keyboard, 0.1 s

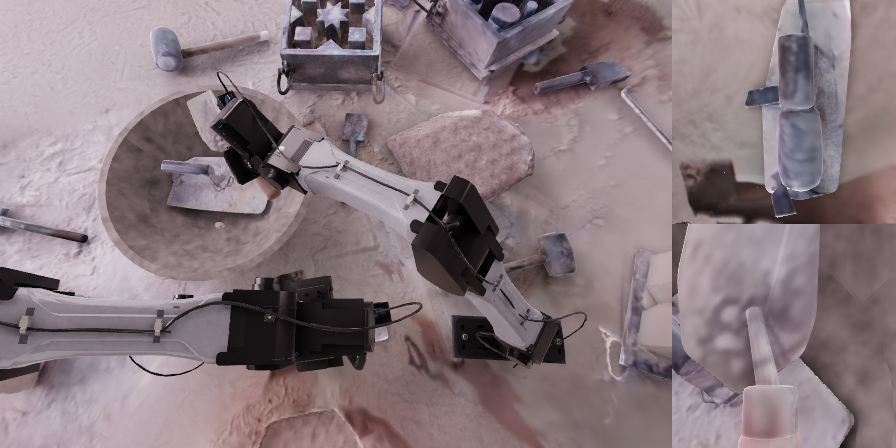R -197 619 318, -51 75 42, 78 20 59, 24. L -32 596 -1, 19 98 3, 14 0 -99, 84. Camera 762, -2 96 27, 100 2 0

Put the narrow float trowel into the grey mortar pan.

R> f11 w3 q2 l2 x24 L> d1 f11 s1
